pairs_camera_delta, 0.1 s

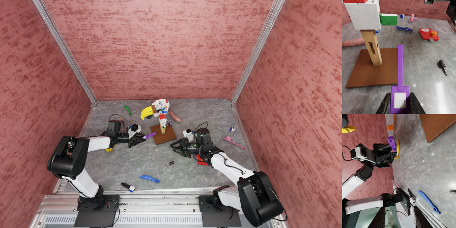R 14 182 790, -91 7 41, 35 66 67, 33. L -167 147 895, 90 8 43, 24 73 -64, 23. Camera 889, 0 -64 -77

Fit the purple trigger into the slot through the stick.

R: position x=+4 y=+5 z=-1 rotation rx=+7.0 ry=-3.9 rz=-5.3 grip=+1 | L: position x=-12 y=-17 z=+32 rotation rx=+5.8 ry=+0.1 rz=-2.8 grip=-23
